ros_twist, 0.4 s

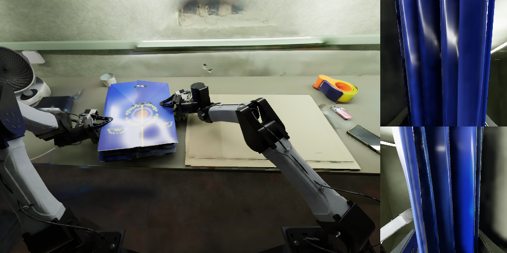R 508 146 50, 12 98 -14, 4 -15 -99, 61. L 405 349 68, 46 -88 -11, -2 -14 99, 60. Camera -50 10 554, 66 3 -75, -1 -100 -5

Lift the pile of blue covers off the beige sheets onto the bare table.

right_twist: {linear: {x: -0.001, y: 0.000, z: 0.001}, angular: {x: 0.00, y: 0.00, z: 0.00}}
right_gripper: {position: 0.057}
left_twist: {linear: {x: 0.000, y: 0.000, z: 0.002}, angular: {x: 0.00, y: 0.00, z: 0.00}}
left_gripper: {position: 0.058}
